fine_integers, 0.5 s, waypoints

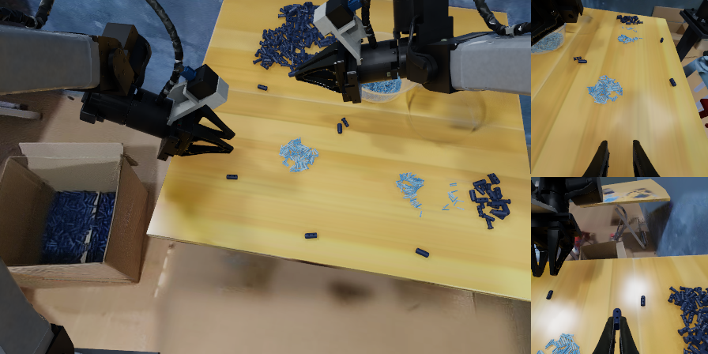R 450 20 97, 7 94 -33, 99 -10 -8, 7. L 335 136 72, -5 -87 -48, -100 1 9, 24. Camera 37 58 557, 44 3 -90, 4 -100 -1
44992,1995,9730,-15547,-13305,-10240,686,33524,13563,7167,15797,-15213,8358,2385

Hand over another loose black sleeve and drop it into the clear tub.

47650,-4329,11619,-18112,-14015,-9473,0,31137,14115,3224,16213,-16022,8622,2530
